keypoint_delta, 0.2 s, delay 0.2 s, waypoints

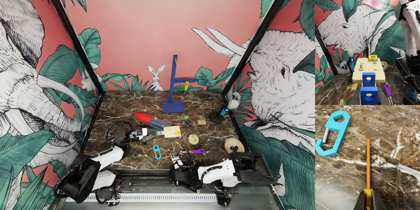R 101 873 220, -32 70 64, 90 0 44, 11. L 1 621 303, 98 -17 5, 10 28 -95, 20. Camera 886, 0 78 62, 100 0 0

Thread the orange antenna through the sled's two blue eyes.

R504462498508499505488499495 L500500501498494517502505479
